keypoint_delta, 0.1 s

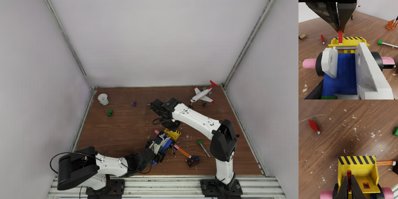R 102 744 400, 18 96 19, 74 -1 -67, 8. L 41 781 305, 62 38 68, 74 0 -67, 72. Camera 879, -3 77 64, 100 4 0

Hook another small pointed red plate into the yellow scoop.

R498499497505500495494500505 L500500500492500507507500493
